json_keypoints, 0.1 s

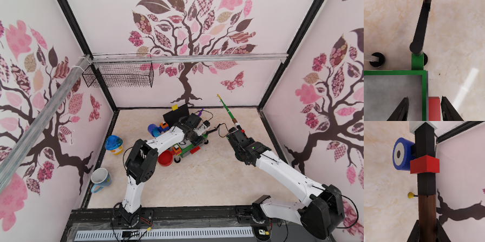R 287 -294 195, 61 -54 -58, 14 -66 74, 20. L 380 -50 110, 30 -45 -84, -84 -55 0, 41. Camera -125 60 888, 64 -1 -77, -3 -100 -1
{"right": {"points": [213.7, -229.8, 265.3, 284.1, -281.0, 180.3, 289.6, -307.1, 209.9]}, "left": {"points": [344.2, 4.8, 210.6, 354.0, -66.5, 109.7, 405.4, -32.9, 109.6]}}

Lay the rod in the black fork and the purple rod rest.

{"right": {"points": [213.9, -229.7, 265.6, 285.6, -287.5, 188.0, 288.3, -300.6, 202.8]}, "left": {"points": [346.8, 0.3, 204.6, 358.0, -71.1, 104.0, 409.2, -36.8, 104.2]}}
